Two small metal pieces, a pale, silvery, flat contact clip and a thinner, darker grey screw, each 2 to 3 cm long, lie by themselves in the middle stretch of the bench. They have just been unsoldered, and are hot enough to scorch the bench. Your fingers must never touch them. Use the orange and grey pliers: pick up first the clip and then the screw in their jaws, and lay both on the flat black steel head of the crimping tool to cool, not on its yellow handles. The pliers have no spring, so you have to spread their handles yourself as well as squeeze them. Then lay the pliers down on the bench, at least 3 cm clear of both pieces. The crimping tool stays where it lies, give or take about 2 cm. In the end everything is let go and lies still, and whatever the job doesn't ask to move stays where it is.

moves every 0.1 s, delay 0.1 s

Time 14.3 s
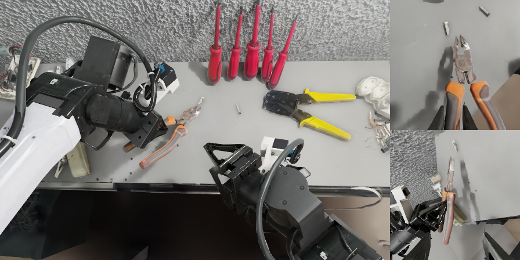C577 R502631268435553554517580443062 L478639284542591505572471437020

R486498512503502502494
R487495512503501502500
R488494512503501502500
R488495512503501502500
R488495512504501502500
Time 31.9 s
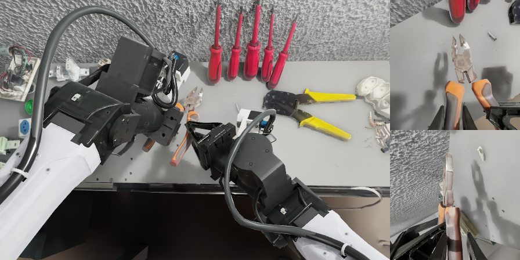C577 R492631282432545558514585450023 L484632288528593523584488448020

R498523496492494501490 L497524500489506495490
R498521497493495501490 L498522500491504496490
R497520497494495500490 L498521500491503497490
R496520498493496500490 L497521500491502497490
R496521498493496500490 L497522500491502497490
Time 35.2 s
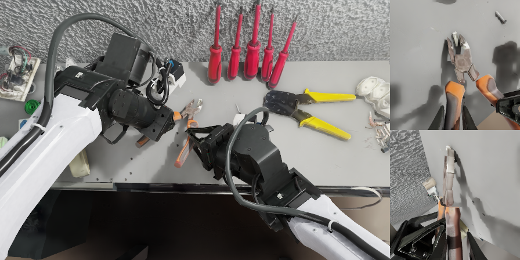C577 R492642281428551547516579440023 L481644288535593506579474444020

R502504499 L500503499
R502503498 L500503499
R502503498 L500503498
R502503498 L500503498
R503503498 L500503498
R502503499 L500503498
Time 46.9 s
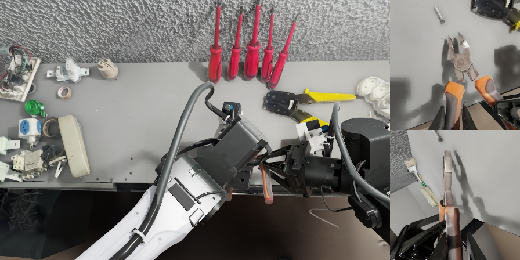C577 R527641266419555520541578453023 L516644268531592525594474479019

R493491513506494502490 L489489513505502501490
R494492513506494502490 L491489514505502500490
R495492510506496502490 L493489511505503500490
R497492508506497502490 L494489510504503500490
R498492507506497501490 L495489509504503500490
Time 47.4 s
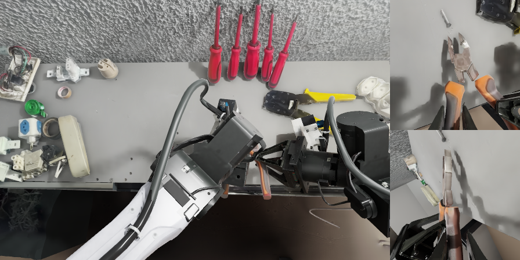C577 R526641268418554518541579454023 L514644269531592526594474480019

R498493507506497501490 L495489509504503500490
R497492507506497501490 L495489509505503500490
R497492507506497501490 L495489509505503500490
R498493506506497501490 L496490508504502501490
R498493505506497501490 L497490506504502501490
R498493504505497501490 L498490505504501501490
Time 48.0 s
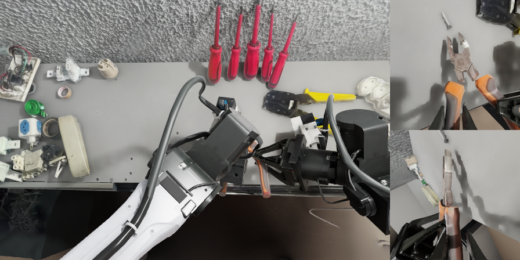C577 R526641269417553519541579455023 L514643271532591526594473478019

R498495502504497501490 L498492504504501501490
R499496501502498501490 L498493502
R499498499 L499495501
L499497500
R500501498
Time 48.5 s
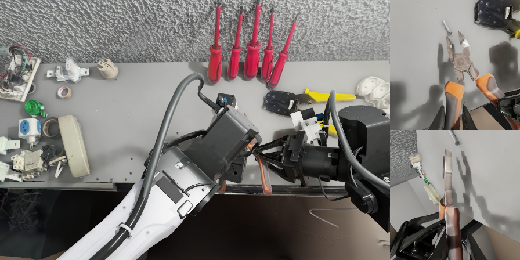C577 R526639270416552519541582459023 L513642272531591528594474477019

R500501498
hold
R500501498
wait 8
R501500504 L500499505499499500490
R502500508499499501490 L501499508
R502499512 L501498511
R503501514499499502490 L502500513499499500490
R504503511 L503503511
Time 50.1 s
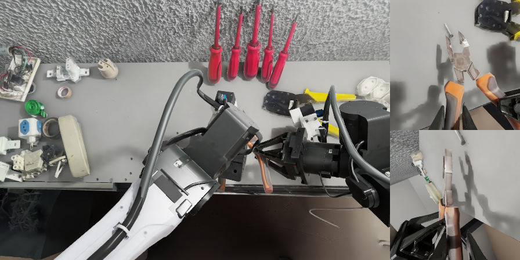C577 R525638272415550517541582461023 L512640273530591529594476478019

R505508510497500501490 L504507510497499500490
R505512509495500500490 L506512510495499499490
R505515510494501500490 L506515510494499499490
R505515508495502500490 L506515508495500499490
R505513505495502499490 L505513505495500499490
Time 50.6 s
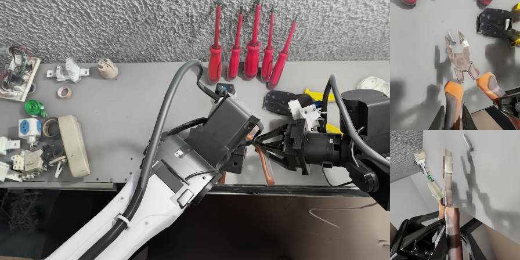C577 R525637275414548514540583462023 L512639276528591529595477479019

R505511504496502499490 L505511504496500498490
R505510504496503499490 L505511504496500498490
R505511504496503499490 L504511504496500498490
R504511504496503499490 L505511504496500498490
R504509503497502499490 L504509503496500499490
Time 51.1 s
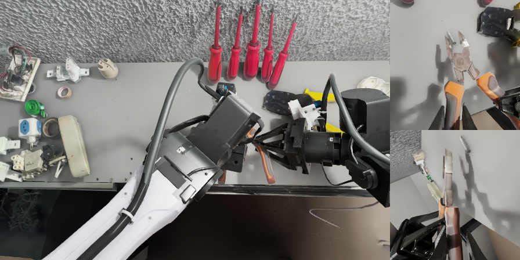C577 R526638275414549514540583461023 L513640276529592528595477478019

R503505502498502499490 L502505502
R501501502 L501501502
hold
hold
hold
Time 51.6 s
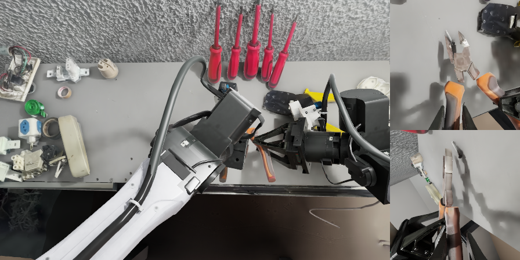C577 R527640276414549514540582458023 L514642277529592525595476478019

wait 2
R500504501499500500490 L500503501
R500506501498500500490 L499506501498500500490
R500509502 L499509501
R500508501497500500490 L500508501498501500490
R500507501 L500507501498501500490
R500506502498500500490 L500506501
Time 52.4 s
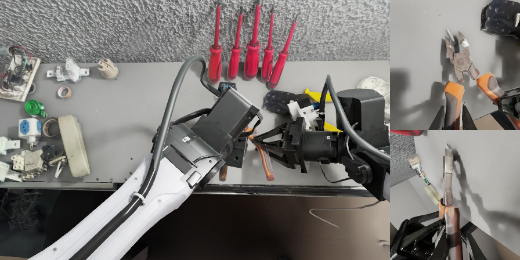C577 R527642277414550513540580456023 L514645277529593523595475479019

R501504501 L500504500
R501503500 L500503500
R501502499 L500502500
R501502499 L500502499
R501503499 L500502499
R501503499 L499502500
R501502499 L499502500
R501502499 L499502499
R501502499 L500502499
R501502499 L500502499
R500502498 L500502499
R500502498 L500502499
R500502498 L499502499
R500502498 L500502499
R500502498 L500502499
R500502498 L499502499
R501502499 L499502499
R500502499 L499502499
R500502499 L499502499
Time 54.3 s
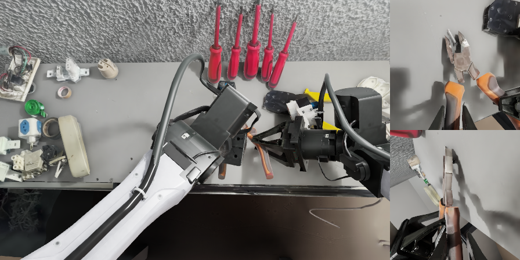C577 R526643277414550513540580456023 L513645278530593522594475478019

R500502499 L499502499
R501502499 L499502499
R501502499 L499502499
L499502499
L499502499
L499502499
L503501499498495504490
R501502500 L506501498498491506490
R501502500 L511499500498487508490
R501502501 L512500500498484509490
R501502501 L513500501499485509490
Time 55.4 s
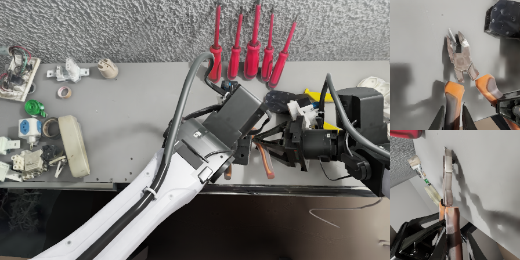C577 R527643277414549512539580455023 L515645278522595522597481487019

R501502501 L512501501500486508490
R500502501 L511501502500488506490
R500502501 L511502502501489506490
R500502500 L512502502501489506490
L512502502501489506490
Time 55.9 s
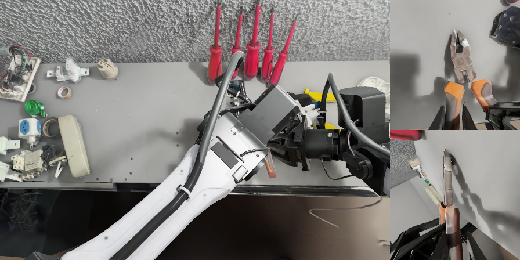C577 R528643278414549513539580455023 L518644277510597523599489501019

L510502502501492504490
R498501500 L507502502502495502490
R497501499 L506503502502497501490
R496501499 L505503502502497501490
R496501499 L505503502502497501490
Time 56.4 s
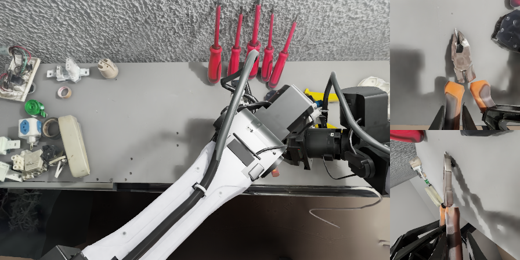C577 R529643278414549513539581456023 L520644278506597523600493507019

R496501499 L505503502502497501490
R496501499 L505503502502497501490
R496501498 L504502502
R496501498 L504502502
R496501498 L504502502
R495491497500501500490 L504492501504498501490
R494481496503501499490 L505482500507498501490
R494467494507501499490 L505468499511498500490
R493453492511501499490 L506454497514498500490
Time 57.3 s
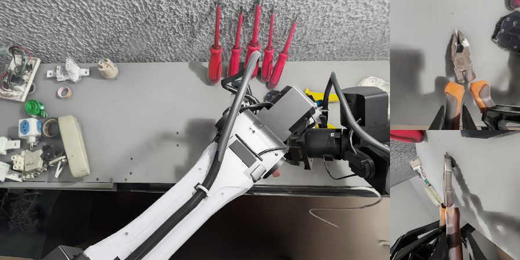C577 R529643278414550514540581458023 L520644277505597523599493508019

R492454493510501500490 L504456498514499500490
R490458497509499502490 L502459502513499500490
R489467497507499503490 L500468502510499500490
R489473496505498503490 L501473501508499500490
R489473496504498503490 L501474501508500500490
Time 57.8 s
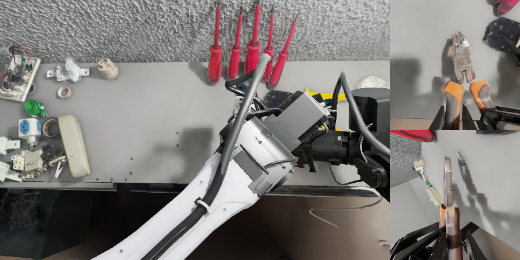C577 R530638277416552518542582461023 L521639277505596528599492508019

R489473496505498503490 L501474501508500500490
R489473497505498503490 L501474501508500500490
R489473497505499503490 L501473501508499500490
R492484496503501502490 L497485499506505499490
R495495495501504501490 L495495498503509497490
R497502494499505501490 L493502495500512497490
R495497492498505502490 L488497495500518496490
R493490494501506503490 L484490497502523495490
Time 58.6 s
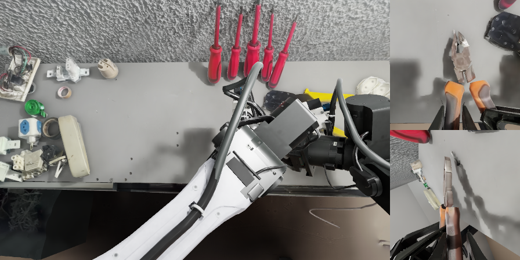C577 R529642275418554521543580459023 L520643275510595528599489502019

R493485496502505504490 L485485499503520496490
R495484496502505504490 L487484499503519496490
R496485498503504503490 L489485501504518496490
R495486497503504503490 L489486500503518495490
R496486498503504503490 L490486500503516496490
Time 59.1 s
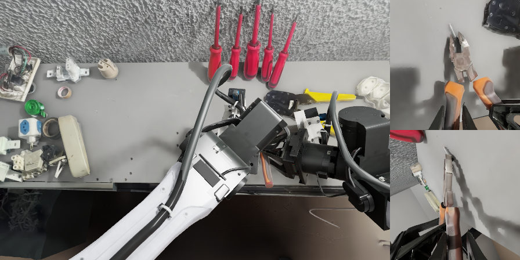C577 R527643273419553525539581456023 L516644274519595526598484485019

R497487499503504502490 L491487501503515496490
R497489500503503502490 L492488501502514496490
R497490500503503502490 L493489501502513496490
R498489500503502502490 L494489501502511497490
R499489500503501501490 L496488499502508498490
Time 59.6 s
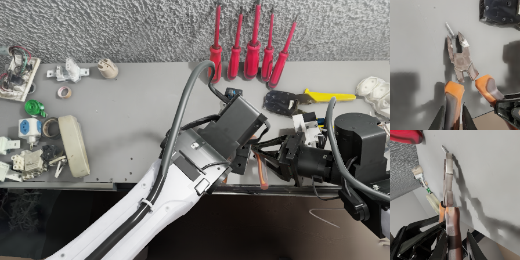C577 R526643273419552528536581453023 L514645275526594523594480472019

R500489499503501501490 L497488499502506498490
R500489500504501501490 L497488499502505498490
R500489499503501501490 L497488498502505498490
R499489500503500501490 L497488499502505498490
R500490502503500501490 L498489501502504499490
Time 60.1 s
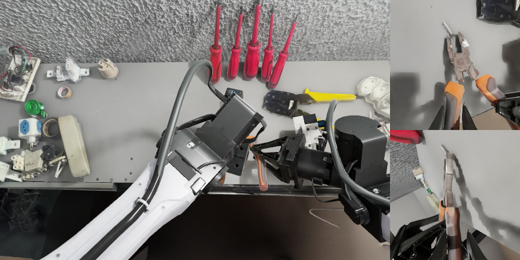C577 R526642272419552529535581453023 L513644274528594522593479469019

R500493503503500501490 L499491501502503499490
R500497502 L500495500
L500497499
L501499498
L501499498
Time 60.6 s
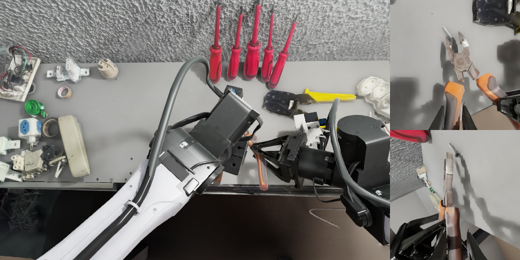C577 R525641273419550530534582455023 L513642275529593523592480467019

L501499498
L501499499
hold
L502499499
L502499499
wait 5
R501503501 L501502500
R502505501499500500490 L501505501498500500490
R502508500498500500490 L501508502
R502509500497500500490 L501510503
R501511500496500500490 L501512503
R501513500496500500490 L501514503497500500490
R501513500496500500490 L501514503496500500490
R501513500496500500490 L501514503497500500490
R501513500496500500490 L502514503497500500490
R501513500496500500490 L502514503496500500490
R501512499496500500490 L502513503496499500490
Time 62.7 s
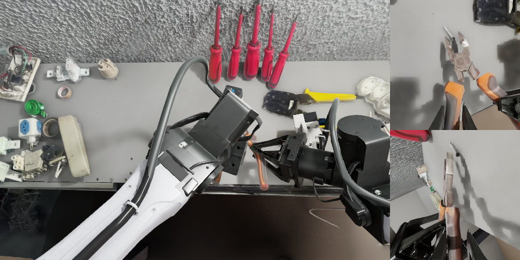C577 R525641273418549529534583455023 L512643275528593523592480466019

R501509500497500499490 L502511503497500499490
R501505501 L502507504
L502503504
L502503504
L502503503
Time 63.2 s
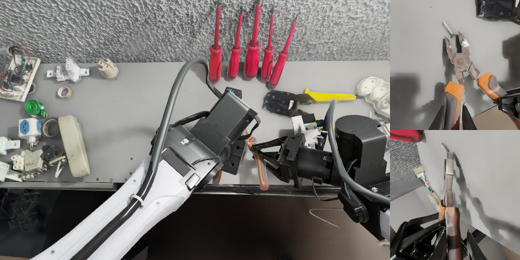C577 R526643273418550528534582453023 L513645275529594520592479466019

L501503502
L500502501
L499502501
L499502500
L499502500
L499502500
L499502500
L499502500
L499502500
L499502500
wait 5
L502501499500495503490
L505500498499490506490
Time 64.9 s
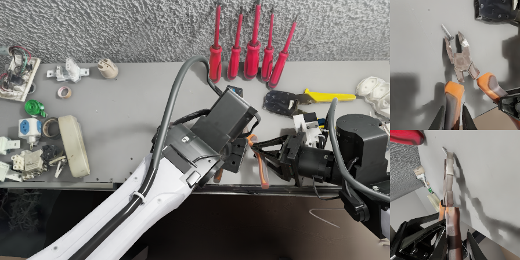C577 R526643273418550528534582453023 L513645276530593520592478466019

L508500497499486508490
L510500497500485509490
R500501498 L508500497501488507490
R500501497 L508501497501489506490
R500501496 L508501497501490506490
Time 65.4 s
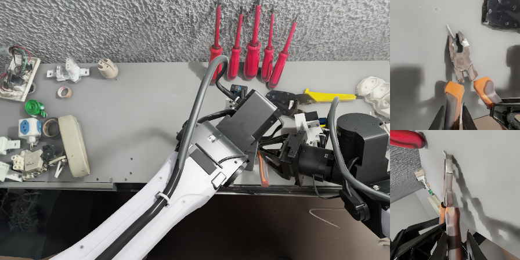C577 R527643274419551530534582453023 L516645275518596522597486481019

R500501496 L508501497501492505490
R500500496 L508501498502492505490
R499500496 L509501498501492505490
R499500496 L507501498502494504490
R498501496 L506501498502496503490
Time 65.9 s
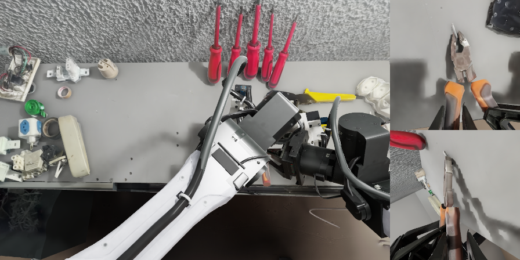C577 R527643274419551530534582454023 L518644275510597523599492490019

R496501495 L504502498502497502490
R496500495 L504502498502498502490
R496501495 L503502498502498502490
R496501495 L503502498502498502490
R496501495 L503502498502498502490
R496500495 L503502498502499502490
R496500495 L501502498503502500490
R496500495 L498502498503505498490
R495500495 L496503497502506498490
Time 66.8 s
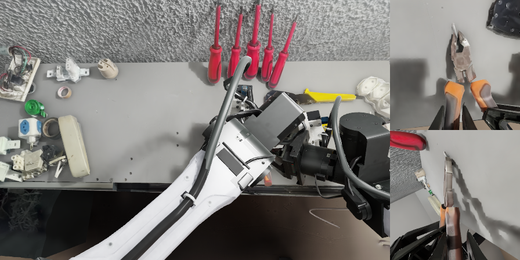C577 R528644275420551531535582455023 L519644276511596524599491491019

R494499493497499502490 L493502495501508498490
R493499491496499503490 L491501494501510497490
R493498491496499503490 L491500493500509498490
R495498491497499503490 L492500492500507500490
R496498491498498502490 L493499491499505501490
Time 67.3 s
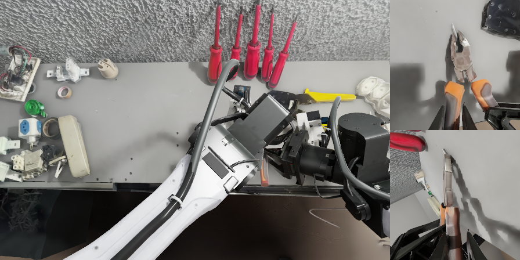C577 R527644275420552531534581453023 L518645276517595525598486484019

R497499491498498502490 L493499491499504501490
R497498491499498502490 L494499491499503501490
R497498491499498502490 L494499491499503501490
R497498491499498502490 L493499492499503502490
R497498491499498502490 L493499492499503502490
R497498492 L494499492
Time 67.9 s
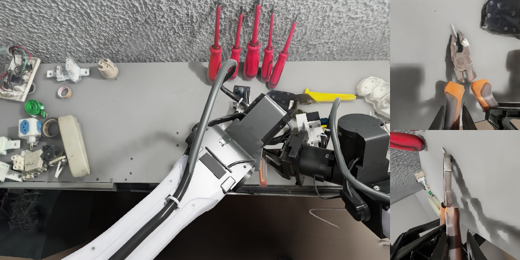C577 R527644274419551530533581452023 L518645275518595524598486483019

R498498494 L495499494
R499499496 L496499497
R499499498 L497499499
L498499499
L498499500
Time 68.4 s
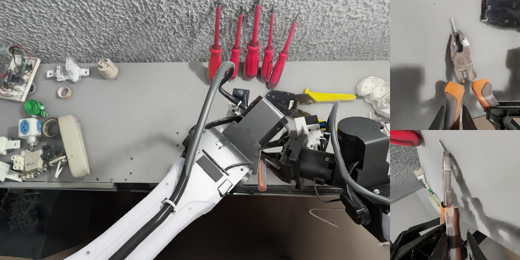C577 R527644272418550529533581451023 L517645274518596523597486481019

L498499501
L498499501
L499499502
L499499502
L499499502
L499499502
L499499502
L499499502
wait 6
R499499503 L499499503501502499490
R498499505 L499500505501503498490
R498499505 L499500504501503499490
R499499505 L499500503501503499490
R498499505 L499500503501503499490
R498499505 L499500504
R499499505 L499500504
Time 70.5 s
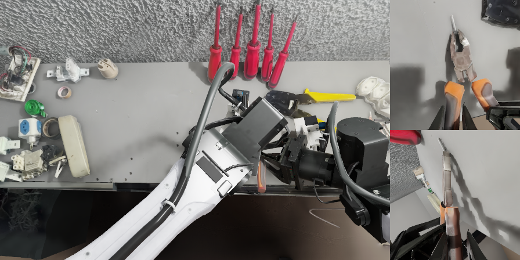C577 R526644272418550528533581452023 L517645273518596523597486481019

R499499505 L500500503
R499499505 L501500502
R499499505
R499499505
R499499504
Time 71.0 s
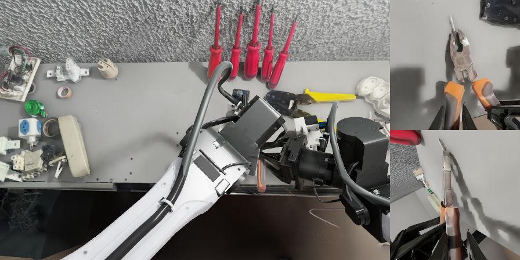C577 R526644272419551529534581452023 L516645274519596522597485479019

R499499503
R499499502
R500499502
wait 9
L503499499500497501490
R501501501 L505500499499494503490
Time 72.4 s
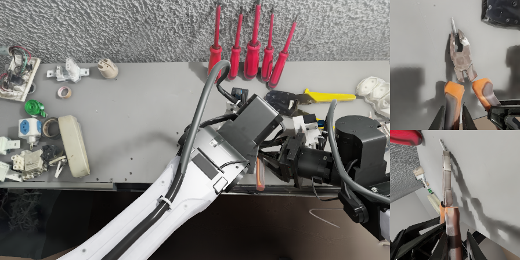C577 R526644273419551528534581452023 L516645274519596523597486479019

R502500501 L508499499499491504490
R503501501 L511500500500490505490
R504502501 L512501501500490505490
R504502501 L513502501500490505490
R504503501 L512502502501492503490
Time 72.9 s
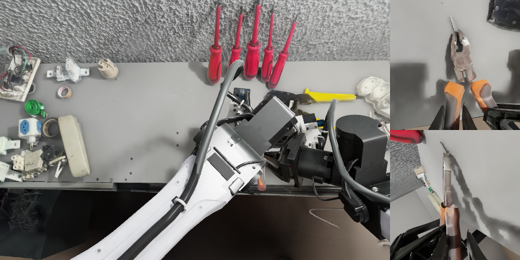C577 R526643273418550528533582453023 L517644274509597522599493488019

R503503500 L511503502502494501490
R501502500 L509503501502495500490
R501502499497502499490 L509503501501496500490
R501502499497502500490 L508503501501496500490
R501502500497502500490 L509503501501497499490
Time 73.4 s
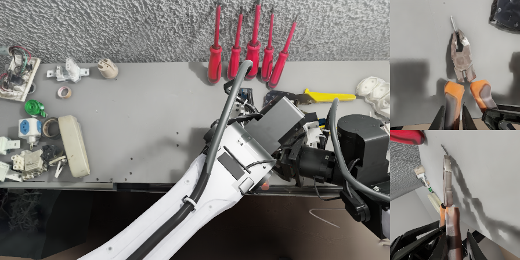C577 R526643273418550528534582454023 L518644274507597523599494491019

R501502500497502500490 L509503501501497499490
R501502500497502500490 L508503501501497499490
R499502500497502500490 L504504502501501497490
R497502499497502500490 L501504502501504495490
R496502499497502500490 L497504500501507494490
R493501497495501501490 L493503498499508495490
R492500496495501502490 L492502498498509495490
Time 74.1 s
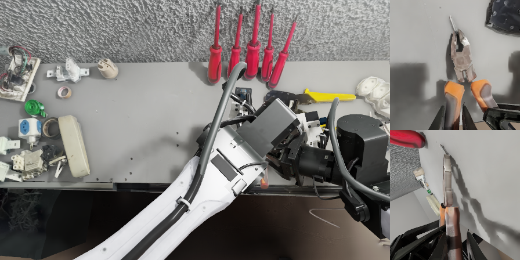C577 R527644274420551530536582456023 L517646275513596525599490486019

R492499497495501503490 L491501498498509495490
R493500496495501503490 L490502498498510495490
R494500496495501503490 L493501498497507496490
R495500496495501503490 L496501497497505497490
R496500496495501502490 L497500497497502498490
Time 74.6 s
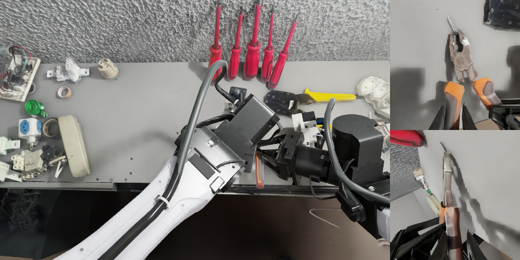C577 R525644274419551530535582455023 L515646276520595524596486477019

R496500496495500502490 L497501496497501498490
R496500496495500502490 L498500496497501498490
R496500497496500502490 L498501496497501498490
R498500497496500502490 L499501496
R499500497497500502490 L500501496
